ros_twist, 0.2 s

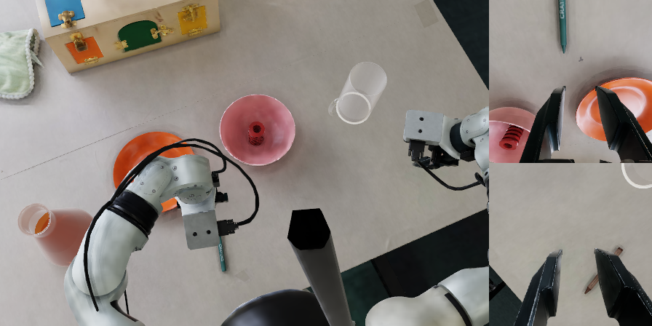R 252 -344 69, 18 29 -94, 85 -52 0, 30. L 287 38 71, -2 0 -100, 16 99 -1, 30. Camera 82 30 925, 28 -10 -96, -32 -95 0

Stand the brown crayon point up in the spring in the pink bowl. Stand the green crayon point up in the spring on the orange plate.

right_twist: {linear: {x: -0.078, y: -0.179, z: -0.018}, angular: {x: 0.14, y: -0.07, z: -1.27}}
right_gripper: {position: 0.030}
left_twist: {linear: {x: -0.062, y: -0.042, z: -0.010}, angular: {x: 0.12, y: 0.52, z: -0.05}}
left_gripper: {position: 0.030}
